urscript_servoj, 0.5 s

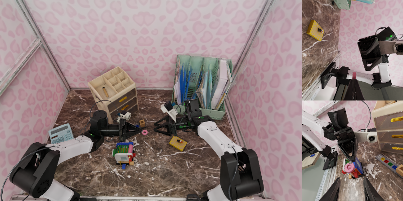R joints 14 89 61 -23 -72 -22, 292 -72 236, -3 97 -24, 89 -8 -45, 43. L joints -24 90 42 34 61 -85, 285 15 212, 7 -99 -13, 14 -12 98, 3. Camera -103 -57 912, 63 2 -77, 1 -100 -1
servoj([0.2422, 1.5451, 1.0566, -0.4057, -1.2577, -0.3904]) # right
rq_move(142) # right
servoj([-0.4147, 1.5783, 0.7289, 0.5936, 1.0620, -1.4768]) # left
rq_move(248) # left

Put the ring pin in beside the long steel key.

servoj([0.2563, 1.7319, 1.2923, -0.9304, -1.3055, -1.2175]) # right
rq_move(140) # right
servoj([-0.4147, 1.5692, 0.7289, 0.5936, 1.0620, -1.4768]) # left
rq_move(255) # left
